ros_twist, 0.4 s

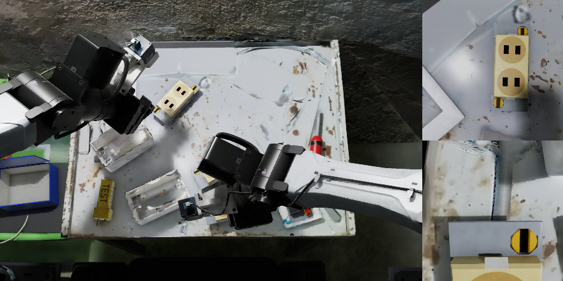R 144 -19 673, -6 25 -97, 97 23 0, 39. L 319 154 766, 39 -32 -86, -63 -78 0, 58. Camera -1 -8 1504, 31 4 -95, 1 -100 -3

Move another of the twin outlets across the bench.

right_twist: {linear: {x: 0.000, y: -0.001, z: -0.001}, angular: {x: 0.00, y: 0.00, z: 0.00}}
right_gripper: {position: 0.028}
left_twist: {linear: {x: 0.000, y: 0.000, z: 0.000}, angular: {x: 0.00, y: 0.00, z: 0.00}}
left_gripper: {position: 0.059}
